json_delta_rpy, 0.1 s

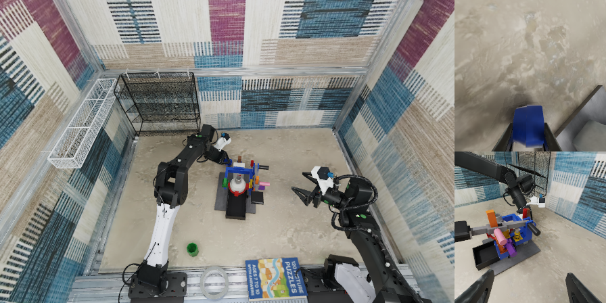R 280 -214 223, 66 73 -21, 74 -67 -1, 73. L 520 53 37, 15 -58 -80, -63 -68 37, 27. Camera -112 48 915, 62 0 -79, -3 -100 -2

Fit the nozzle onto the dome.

{"left": {"position": {"x": -7.7, "y": 4.7, "z": 9.3}, "rotation": {"roll": -1.3, "pitch": 2.8, "yaw": 2.3}, "grip": 0.00}}
